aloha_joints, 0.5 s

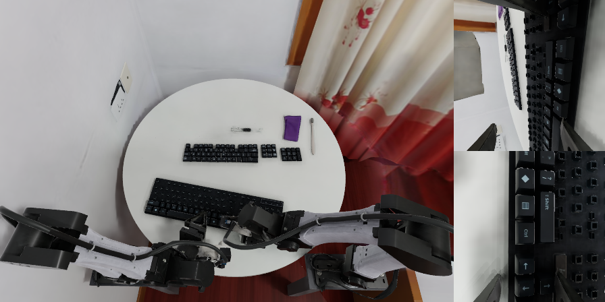R joints 71 88 34 -6 9 -15, 130 -11 21, 31 42 -86, 95 -17 26, 50. L joints -96 69 11 -1 -62 31, 129 113 68, 85 -33 -40, -39 10 -91, 61. Camera -105 40 871, 51 1 -86, 1 -100 0
[-1.674, 1.210, 0.186, -0.021, -1.077, 0.544, 0.66, 1.242, 1.544, 0.601, -0.112, 0.164, -0.257, 0.54]

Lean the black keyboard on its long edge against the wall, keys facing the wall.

[-1.674, 1.210, 0.186, -0.021, -1.077, 0.544, 0.65, 1.234, 1.543, 0.602, -0.127, 0.161, -0.264, 0.42]
